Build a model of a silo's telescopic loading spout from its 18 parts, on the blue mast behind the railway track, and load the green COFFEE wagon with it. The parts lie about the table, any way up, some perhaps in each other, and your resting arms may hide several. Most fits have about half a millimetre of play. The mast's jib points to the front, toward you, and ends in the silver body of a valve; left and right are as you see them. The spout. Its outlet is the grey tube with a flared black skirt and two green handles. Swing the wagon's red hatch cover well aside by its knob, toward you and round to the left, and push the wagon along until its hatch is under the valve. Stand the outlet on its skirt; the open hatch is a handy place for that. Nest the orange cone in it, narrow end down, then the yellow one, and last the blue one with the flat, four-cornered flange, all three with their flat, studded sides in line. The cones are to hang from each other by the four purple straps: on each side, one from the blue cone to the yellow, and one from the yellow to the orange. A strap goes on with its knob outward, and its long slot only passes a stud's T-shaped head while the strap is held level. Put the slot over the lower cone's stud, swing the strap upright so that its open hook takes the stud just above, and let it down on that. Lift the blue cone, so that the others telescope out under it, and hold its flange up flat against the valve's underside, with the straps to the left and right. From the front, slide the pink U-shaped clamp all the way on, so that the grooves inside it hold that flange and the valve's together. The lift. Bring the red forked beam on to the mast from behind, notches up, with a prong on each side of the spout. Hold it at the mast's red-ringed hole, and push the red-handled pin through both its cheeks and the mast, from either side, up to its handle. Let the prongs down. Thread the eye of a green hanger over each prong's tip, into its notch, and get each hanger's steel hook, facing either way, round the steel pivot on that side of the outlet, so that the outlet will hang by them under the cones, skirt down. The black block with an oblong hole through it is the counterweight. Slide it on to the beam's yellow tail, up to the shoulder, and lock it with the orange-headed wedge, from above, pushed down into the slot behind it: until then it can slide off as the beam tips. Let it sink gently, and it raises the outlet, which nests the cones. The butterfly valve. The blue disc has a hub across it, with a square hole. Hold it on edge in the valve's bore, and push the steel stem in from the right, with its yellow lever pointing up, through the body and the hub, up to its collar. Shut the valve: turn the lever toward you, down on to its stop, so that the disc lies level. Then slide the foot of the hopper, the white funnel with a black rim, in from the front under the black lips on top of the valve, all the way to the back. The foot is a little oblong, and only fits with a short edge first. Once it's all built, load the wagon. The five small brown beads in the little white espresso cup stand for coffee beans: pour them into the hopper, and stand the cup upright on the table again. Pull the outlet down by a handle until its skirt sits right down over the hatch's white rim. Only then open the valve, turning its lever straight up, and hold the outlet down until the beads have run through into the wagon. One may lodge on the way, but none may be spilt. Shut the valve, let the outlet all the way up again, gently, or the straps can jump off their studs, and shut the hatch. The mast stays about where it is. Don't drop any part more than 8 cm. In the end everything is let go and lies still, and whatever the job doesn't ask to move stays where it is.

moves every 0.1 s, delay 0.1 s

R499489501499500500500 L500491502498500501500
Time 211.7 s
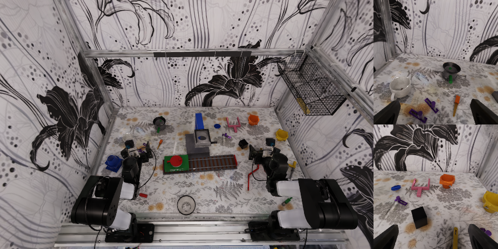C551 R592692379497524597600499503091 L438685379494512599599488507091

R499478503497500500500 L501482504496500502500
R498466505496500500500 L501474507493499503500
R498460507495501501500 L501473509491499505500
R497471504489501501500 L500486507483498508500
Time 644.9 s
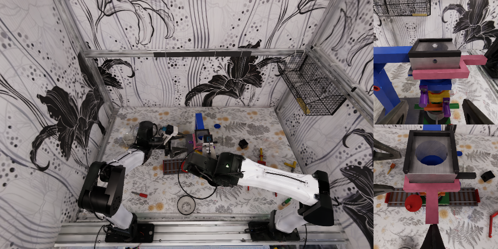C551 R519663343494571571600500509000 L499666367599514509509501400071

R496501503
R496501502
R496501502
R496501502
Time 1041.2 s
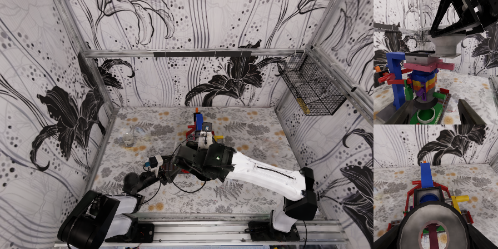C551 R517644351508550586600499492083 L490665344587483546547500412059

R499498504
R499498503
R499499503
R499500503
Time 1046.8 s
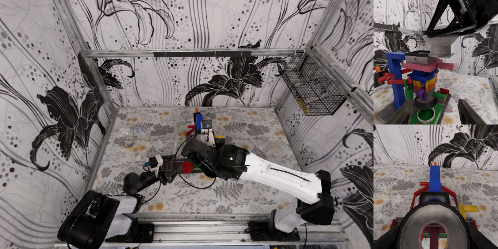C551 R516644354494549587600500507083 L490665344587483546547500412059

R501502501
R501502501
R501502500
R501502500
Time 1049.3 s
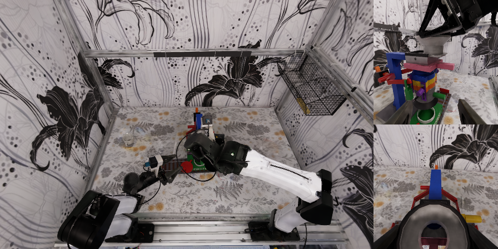C551 R516644359492549587600500509083 L490665344587483546547500412059

R499500506
R499500506
R499500506
R500500505
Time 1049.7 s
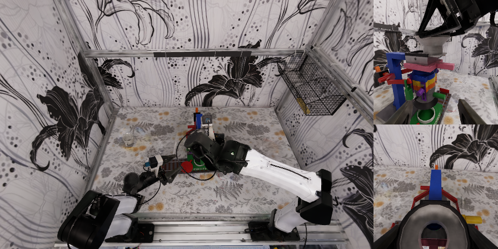C551 R516644360492549587600500510083 L490665344587483546547500412059

R500500505
R500500505
R500500505
R500500505
R499500505
R499500505
R500500505
R500500505
R499500505
R500500504
R500500503501503499490
R500500502500503499490
R500499501500503499490
R500499502
R500499503
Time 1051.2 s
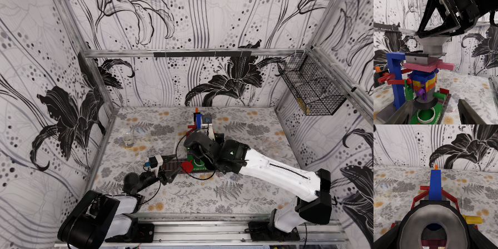C551 R516644360492550586600500509083 L490665344587483546547500412059

R499499504
R499499505
R499499506501503500490
R499499506501503500490
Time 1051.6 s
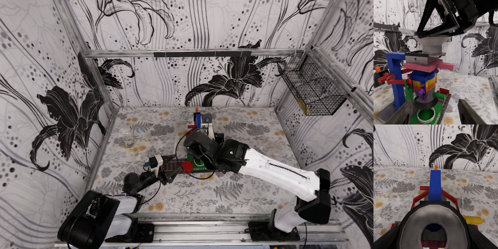C551 R516644360493550587600500508083 L490665344587483546547500412059

R499498506
R499498506
R499498506501501499490
R499499506501500499490
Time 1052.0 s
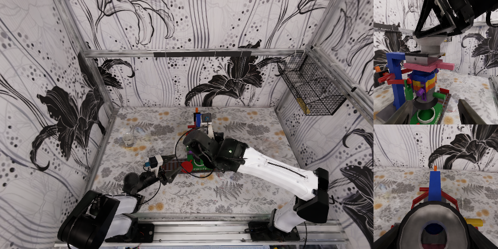C551 R516644361493549587600500507083 L490665344587483546547500412059

R500499506
R500500506500501499490
R500500505501502499490
R500499505501503499490
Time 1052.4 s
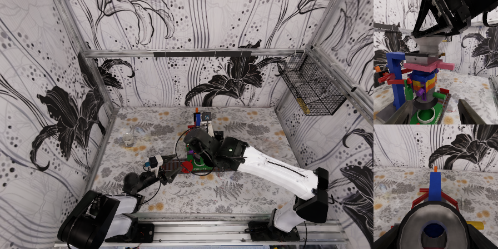C551 R516644362493550586600500508083 L490665344587483546547500412059

R500499506
R500499507501502499490
R500499505
R500499504
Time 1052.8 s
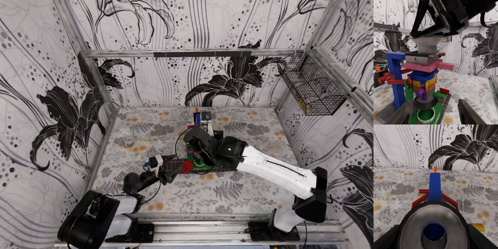C551 R516644363493549587600500507083 L490665344587483546547500412059

R500499503
R500499503
R500499503
R500499502
hold
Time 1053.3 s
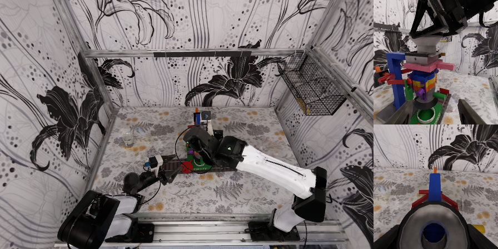C551 R516644364494549587600500507083 L490665344587483546547500412059

hold
hold
hold
hold
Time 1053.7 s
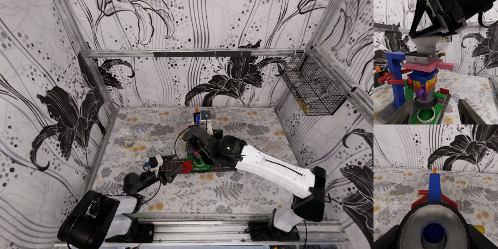C551 R516644364494549587600500507083 L490665344587483546547500412059

R500500501
R500500502500499500490
R500500503
R500501503500500501490
R500500504
R500500505500502500490
R500500505500501500490
R500500505
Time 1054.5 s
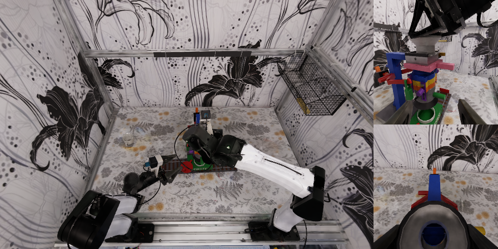C551 R516644365495549587600499506083 L490665344587483546547500412059

R500500505500499501490
R500500507
R500500508
R500500508
R500500509501500500490
R500500508
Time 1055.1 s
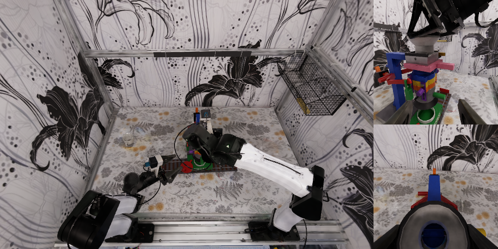C551 R516644366495550587600500506083 L490665344587483546547500412059

R500500506
R500500506
R500500505
R500500504
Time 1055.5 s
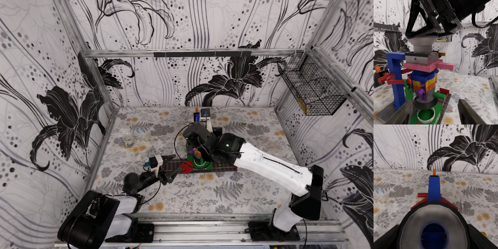C551 R516644367495549587600500506083 L490665344587483546547500412059

R500500504
R500500503
R500500503
R500500503
R500500503
R500500503
R500500503
R500500503
R500500503
R501500503
R501500503
R500500502500500500514
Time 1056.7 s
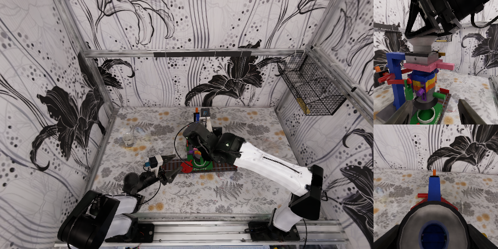C551 R516644368495549587600499506083 L490665344587483546547500412059

R500500501500500500508
R500500501500500500507
R501492499
R502477497504500505500
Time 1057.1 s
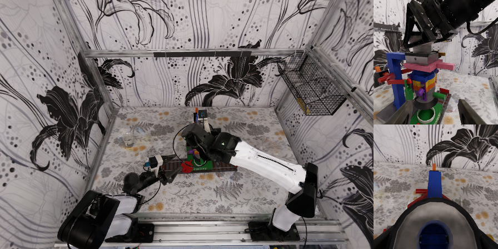C551 R515649369497554584600495507089 L490665344587483546547500412059

R502469497505501506500
R503465497505501506500
R502460498506501506500
R502460492505501505500
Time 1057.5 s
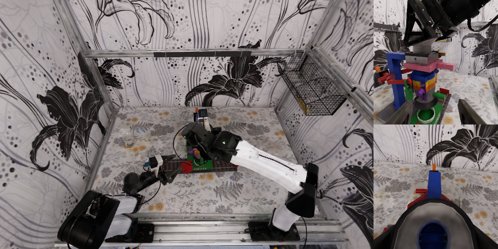C551 R516647368496554584600495508089 L490665344587483546547500412059

R503462487504501504500
R503462477504501504500
R504462470504502504500
R506461466505503504500
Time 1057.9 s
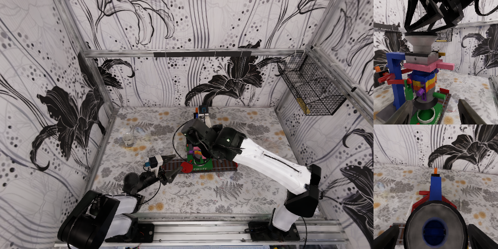C551 R515640364494554584599496510089 L490665344587483546547500412059

R509460467505504504500
R512468478505505503500
R513476489505505502500
R513483497505506502500
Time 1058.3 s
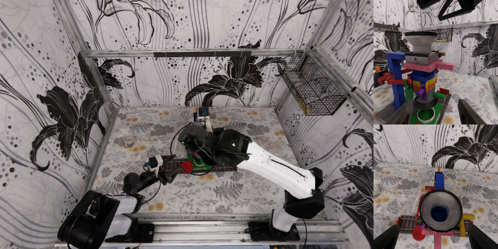C551 R514633355492554584599497511089 L490665344587483546547500412059

R509484499506505503500
R507482499506504504500
R506480499507504505500
R505481499506503505500
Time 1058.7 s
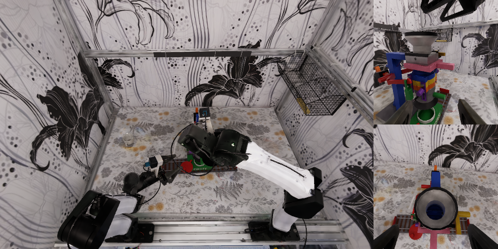C551 R515633355495554584600495509089 L490665344587483546547500412059

R504484499505502504500
R504488499503501503500
R503491499502500503500
R502493498
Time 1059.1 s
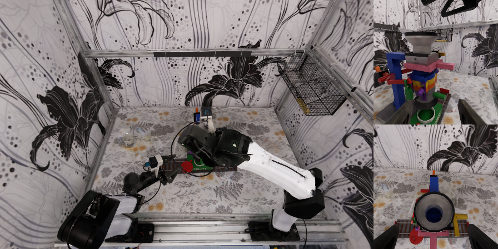C551 R516631355496551586600497506089 L490665344587483546547500412059

R501495498
hold
R498502500
R498504501
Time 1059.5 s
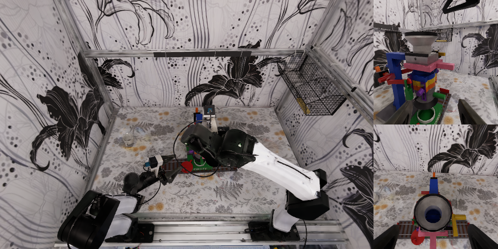C551 R517628355495549587600500506089 L490665344587483546547500412059

R498504501
R499504500
R499505500
R499505500
